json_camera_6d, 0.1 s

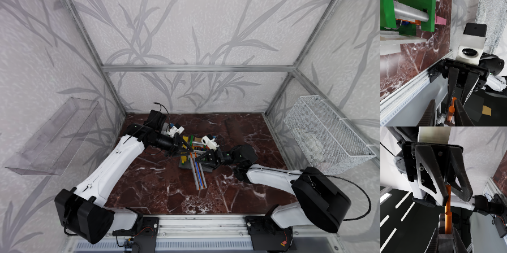R 32 138 555, -97 4 -24, -17 56 81, 16. L -6 105 580, 86 38 34, 51 -56 -65, 23. Camera 800, 0 -64 -77
{"right": {"position": [0.032, 0.138, 0.555], "rotation": [-0.163, -0.824, 0.542, -0.174, 0.565, 0.807], "gripper": 0.016}, "left": {"position": [-0.006, 0.105, 0.580], "rotation": [0.054, -0.734, 0.677, 0.506, -0.564, -0.652], "gripper": 0.023}}

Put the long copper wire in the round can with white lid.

{"right": {"position": [0.032, 0.138, 0.555], "rotation": [-0.163, -0.823, 0.544, -0.173, 0.566, 0.806], "gripper": 0.000}, "left": {"position": [-0.003, 0.102, 0.575], "rotation": [0.046, -0.752, 0.658, 0.497, -0.554, -0.668], "gripper": 0.022}}
